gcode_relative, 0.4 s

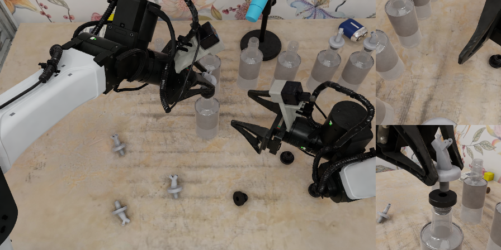R 371 -77 147, 46 89 0, 89 -46 1, 74. L 409 0 187, 24 -76 -60, -96 -27 -3, 31. Camera -8 0 705, 52 5 -85, 3 -100 -4

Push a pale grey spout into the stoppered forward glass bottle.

T1 G91 G1 X0.0 Y0.0 Z0.0 A0.0 B0.0 C0.0 S75.3
T2 G91 G1 X-0.3 Y-0.8 Z-7.1 A0.4 B1.0 C-0.4 S12.4
